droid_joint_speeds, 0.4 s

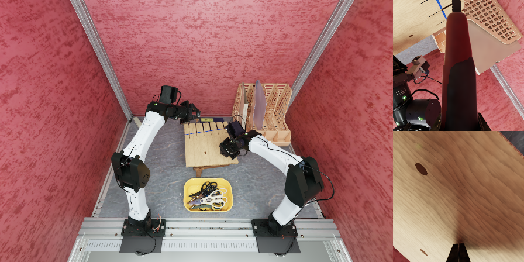R joints 29 99 77 -45 -12 78, 339 -79 134, 24 36 -90, -67 -61 -43, 0. L joints -17 109 116 -48 42 -113, 435 50 329, 33 -81 -49, 86 4 51, 31. Camera -121 62 885, 63 0 -77, 0 -100 0

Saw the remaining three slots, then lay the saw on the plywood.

[0.00, 0.01, 0.01, -0.02, 0.00, 0.00, 1.00, 0.13, 0.17, 0.16, 0.03, 0.06, 0.13, 1.00]
